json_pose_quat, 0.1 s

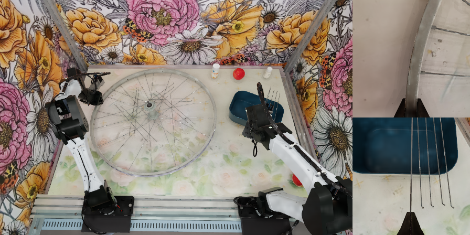R 287 -291 126, 50 -25 -83, -43 -90 2, 1. L 497 436 20, 32 -22 -92, -30 -95 12, 12. Camera -124 29 928, 51 1 -86, 2 -100 -1
{"right": {"position": [0.287, -0.291, 0.126], "rotation": [0.071, 0.934, -0.208, 0.281], "gripper": 0.001}, "left": {"position": [0.497, 0.436, 0.020], "rotation": [0.087, 0.970, -0.141, 0.179], "gripper": 0.012}}

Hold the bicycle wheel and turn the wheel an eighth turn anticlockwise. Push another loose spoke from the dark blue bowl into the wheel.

{"right": {"position": [0.287, -0.291, 0.127], "rotation": [0.072, 0.933, -0.211, 0.282], "gripper": 0.000}, "left": {"rotation": [0.087, 0.970, -0.141, 0.178], "gripper": 0.008}}
